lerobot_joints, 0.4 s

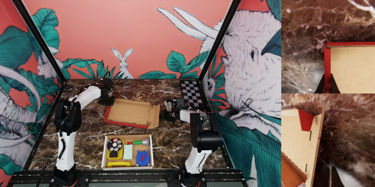R joints 3 101 51 -12 -31 13, 368 -202 24, 37 53 -77, 6 -84 -55, 3. L joints -19 127 103 -51 -2 -9, 461 153 39, 24 -5 -97, -16 -99 1, 9. Camera -126 -58 870, 64 -1 -77, -1 -100 0
{"right_j1.pos": 2.6, "right_j2.pos": 101.5, "right_j3.pos": 50.6, "right_j4.pos": -11.7, "right_j5.pos": -31.3, "right_j6.pos": 12.8, "right_grip.pos": 3, "left_j1.pos": -18.9, "left_j2.pos": 127.0, "left_j3.pos": 102.9, "left_j4.pos": -51.4, "left_j5.pos": -2.2, "left_j6.pos": -9.4, "left_grip.pos": 9}

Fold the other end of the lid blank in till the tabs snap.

{"right_j1.pos": 2.6, "right_j2.pos": 102.3, "right_j3.pos": 48.2, "right_j4.pos": -3.2, "right_j5.pos": -39.8, "right_j6.pos": 29.3, "right_grip.pos": 17, "left_j1.pos": -18.9, "left_j2.pos": 127.0, "left_j3.pos": 102.9, "left_j4.pos": -51.4, "left_j5.pos": -2.2, "left_j6.pos": -9.3, "left_grip.pos": 0}
